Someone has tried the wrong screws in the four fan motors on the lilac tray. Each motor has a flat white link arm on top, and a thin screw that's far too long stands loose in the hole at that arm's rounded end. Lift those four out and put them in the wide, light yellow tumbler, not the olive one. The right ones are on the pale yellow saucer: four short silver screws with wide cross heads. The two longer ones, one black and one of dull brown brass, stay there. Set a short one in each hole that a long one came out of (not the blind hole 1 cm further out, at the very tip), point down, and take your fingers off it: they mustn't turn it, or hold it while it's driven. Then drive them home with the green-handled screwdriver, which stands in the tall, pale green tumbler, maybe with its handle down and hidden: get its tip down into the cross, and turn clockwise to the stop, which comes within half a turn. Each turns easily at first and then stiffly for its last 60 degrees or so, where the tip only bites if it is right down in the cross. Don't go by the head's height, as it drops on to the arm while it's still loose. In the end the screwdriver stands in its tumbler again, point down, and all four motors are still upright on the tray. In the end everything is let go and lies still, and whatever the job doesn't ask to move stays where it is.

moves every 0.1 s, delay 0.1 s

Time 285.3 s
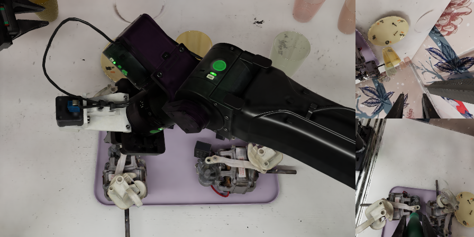C564 R475623308440580506490484598019 L441626367567555551476452584022

R522532472488492486490
R520530476493488486490
R518528480496487487490
R516526485498488488490
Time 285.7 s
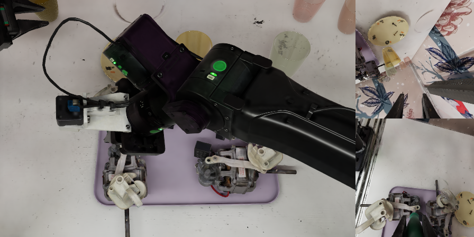C564 R475623307440580506488483598019 L441626367567555551476452584022

R516526486497491488490
R516525491495497489490
R515524495494502490490
R515523498494505490490
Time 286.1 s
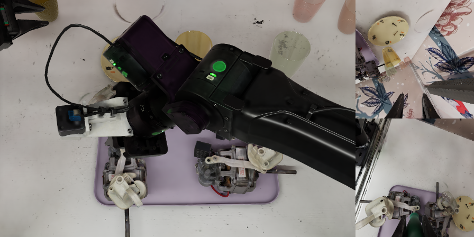C564 R475623306441580504481480596019 L441626367567555551476452584022

R515523501494507490490
R515523502494508490490
R515523501494507490490
R515523500494506491490
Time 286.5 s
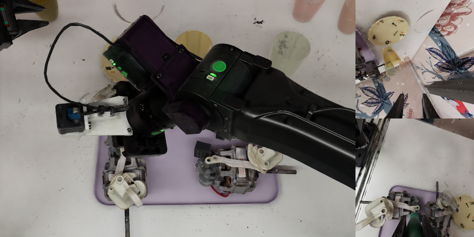C564 R475623307441580505483481597019 L441626367567555551476452584022

R515523499494505491490
R515523499495504490490
R515523498495504490490
R515524498495504490490
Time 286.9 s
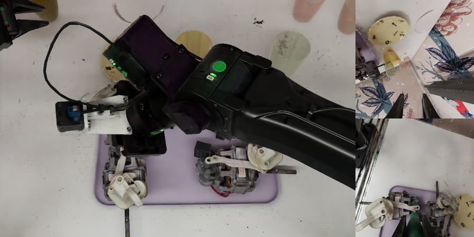C564 R475623307441580505484482597019 L441626367567555551476452584022

R515523498495503491490
R513522498496503491490
R513522497496502491490
R512519503490502492490
